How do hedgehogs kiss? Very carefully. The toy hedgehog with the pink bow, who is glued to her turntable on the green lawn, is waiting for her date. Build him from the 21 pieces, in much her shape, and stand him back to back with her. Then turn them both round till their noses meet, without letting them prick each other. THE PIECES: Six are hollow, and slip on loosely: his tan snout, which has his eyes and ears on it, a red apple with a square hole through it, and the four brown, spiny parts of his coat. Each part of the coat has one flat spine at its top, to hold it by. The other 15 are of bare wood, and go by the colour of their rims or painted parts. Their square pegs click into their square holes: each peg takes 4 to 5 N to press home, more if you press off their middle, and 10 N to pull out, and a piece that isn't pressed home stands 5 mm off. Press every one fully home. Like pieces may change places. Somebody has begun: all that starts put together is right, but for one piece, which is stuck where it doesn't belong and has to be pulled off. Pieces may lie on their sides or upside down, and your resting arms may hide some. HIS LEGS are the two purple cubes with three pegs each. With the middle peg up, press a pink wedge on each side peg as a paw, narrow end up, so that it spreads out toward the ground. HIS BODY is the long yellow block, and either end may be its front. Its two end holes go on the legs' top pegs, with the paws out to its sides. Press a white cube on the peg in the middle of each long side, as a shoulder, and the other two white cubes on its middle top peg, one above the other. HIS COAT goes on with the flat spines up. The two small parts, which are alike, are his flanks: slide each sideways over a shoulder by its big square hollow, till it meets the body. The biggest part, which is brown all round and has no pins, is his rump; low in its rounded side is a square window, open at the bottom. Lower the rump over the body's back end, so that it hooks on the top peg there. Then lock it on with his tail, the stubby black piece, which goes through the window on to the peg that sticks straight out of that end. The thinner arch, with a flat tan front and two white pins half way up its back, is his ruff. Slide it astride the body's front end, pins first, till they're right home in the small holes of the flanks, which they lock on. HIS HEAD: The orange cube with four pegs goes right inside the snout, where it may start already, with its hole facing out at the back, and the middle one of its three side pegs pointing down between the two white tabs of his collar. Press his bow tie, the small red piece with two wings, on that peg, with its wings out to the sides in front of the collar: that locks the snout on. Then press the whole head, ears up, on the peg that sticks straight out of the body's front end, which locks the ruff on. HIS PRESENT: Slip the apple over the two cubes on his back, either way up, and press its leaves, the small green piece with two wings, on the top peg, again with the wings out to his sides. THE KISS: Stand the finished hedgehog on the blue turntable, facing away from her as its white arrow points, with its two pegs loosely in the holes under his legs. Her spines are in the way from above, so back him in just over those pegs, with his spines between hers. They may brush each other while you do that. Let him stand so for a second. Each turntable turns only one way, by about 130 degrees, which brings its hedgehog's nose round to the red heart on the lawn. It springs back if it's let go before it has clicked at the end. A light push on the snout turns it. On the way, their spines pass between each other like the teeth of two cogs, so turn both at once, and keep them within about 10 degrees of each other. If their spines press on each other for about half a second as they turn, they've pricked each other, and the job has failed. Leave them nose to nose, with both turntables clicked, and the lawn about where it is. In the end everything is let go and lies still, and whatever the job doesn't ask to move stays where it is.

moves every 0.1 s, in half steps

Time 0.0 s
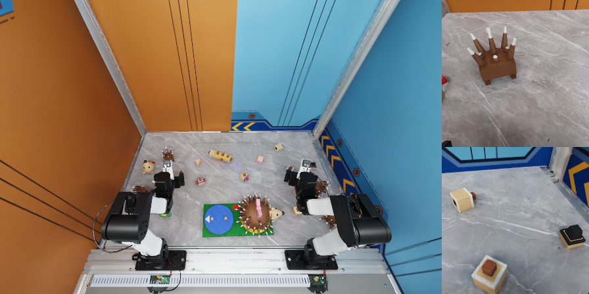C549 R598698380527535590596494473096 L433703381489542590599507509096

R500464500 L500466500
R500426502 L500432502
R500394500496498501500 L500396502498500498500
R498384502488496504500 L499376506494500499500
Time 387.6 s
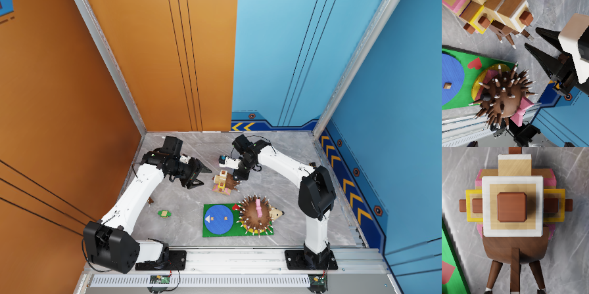C549 R515693367468595507527502596030 L484663348572568514556431546060

R510470497505498503500 L447538538508502527500
R510470497505498503500 L444538534508502529507
R510470497505498503500 L443536540508502531507
R510474499 L433542554511500535500
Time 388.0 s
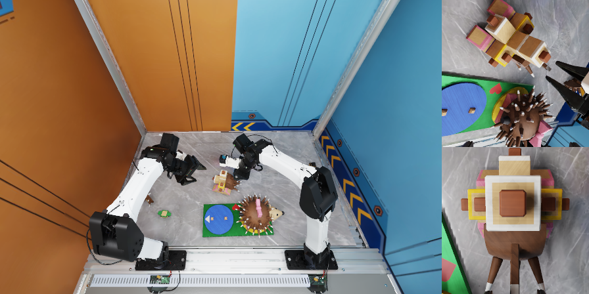C549 R516690367467594508527501596030 L475669356561577519565438543066

R508484497 L445536540506500527500
R504496497 L443538540506500529500
R501504496 L440536547510502531500
R499506496 L429540558511500535500
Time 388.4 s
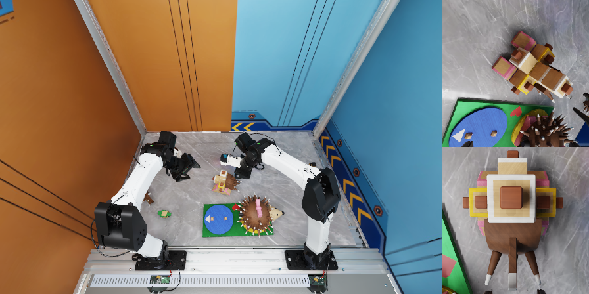C549 R516688367467594510527500596030 L468674362552583521572444542066

R500506498 L444534546510500527500
R500506498 L442532548510500529508
R500506498 L439532553512500531508
R500506498 L430540562513500535500
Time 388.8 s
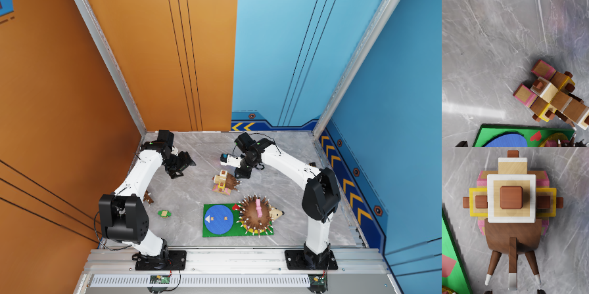C549 R516688367467594510527500596030 L460680369540588526579453539074

R500506498 L440534552510500529500
R500506498 L440532552510500529500
R500506498 L437530557512500531500
R500506498 L426536566513498535500
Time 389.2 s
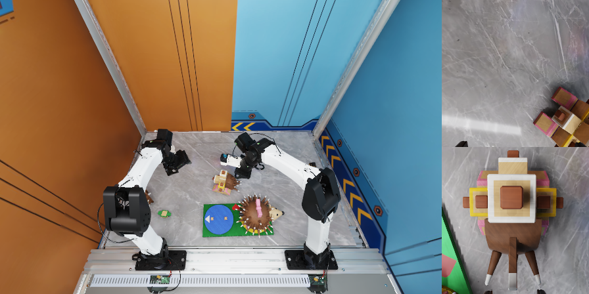C549 R516688367467594510527500596030 L452685377529591530584461538074

R500506498 L439530553510498529500
R500504498 L437530555510498531507
R500506498 L435530557512500533507
R500506498 L424536567515498534500
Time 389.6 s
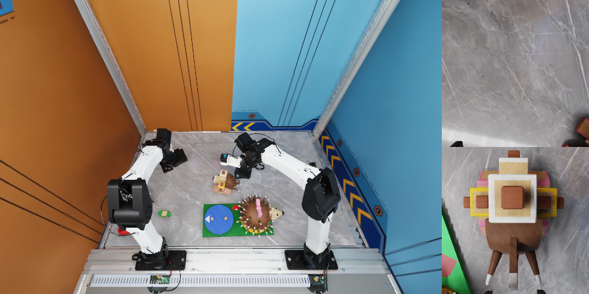C549 R516688367467594509527500596030 L446690383519592534588469536081

R500506498 L437530553510498529500
R500504498 L435530555510498531500
R500504498 L433532559512498533500
R500504498 L425536569513498537500
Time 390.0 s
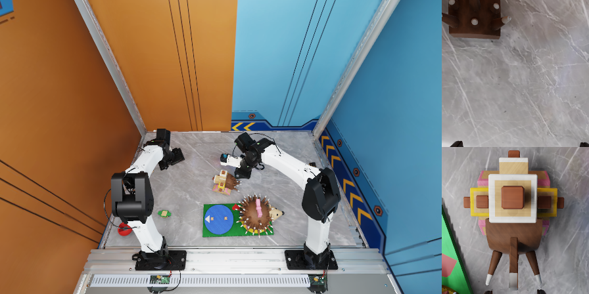C549 R516688367467594509527500596030 L437696391505592539591480535081

R500506498 L435530555510498531500
R500506498 L437532555510496531500
R500504498 L441532554512496529500
R500504498 L441534554512496529500
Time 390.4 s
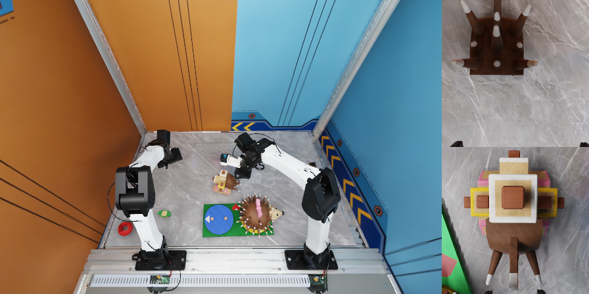C549 R516688367467594509527500596030 L430702398494590543593489535081

R500504498 L442536548510496527500
R500504500 L452524537509496523500
R500504498 L462522529506496517500
R500504500 L469524522504496514500
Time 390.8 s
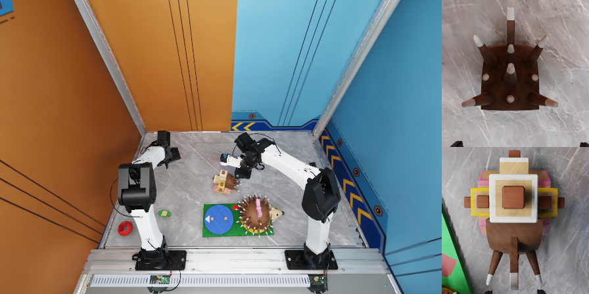C549 R516688367467594509527500596030 L426705403487587547593495535081

R500504500 L472532518501496510500
R500504500 L474534514499496508500
R500504500 L475530511499496508500
R500504500 L477526509499496508500
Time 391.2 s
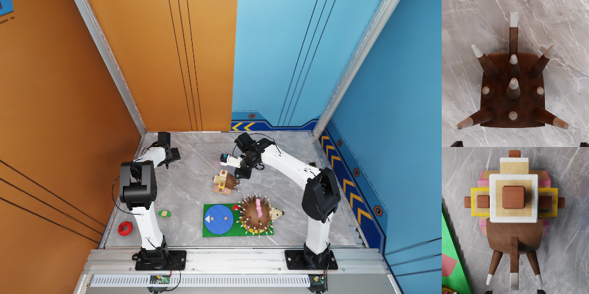C549 R516688367467594509527500596030 L424708406486587548593496536081

R500504500 L484516504497498508500
R500504500 L488510500497500506500
R500504500 L490506497497500506500
R500504500 L492506497497498506500
